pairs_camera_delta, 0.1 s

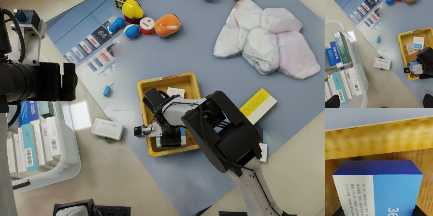R 26 98 943, 2 38 93, -6 -92 38, 68. L -223 -57 534, 2 -14 99, 100 4 -1, 95. Camera 971, 1 -34 -94

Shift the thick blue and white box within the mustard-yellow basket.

R: position x=-9 y=-7 z=+3 rotation rx=+2.6 ry=-4.0 rz=-6.1 grip=-3
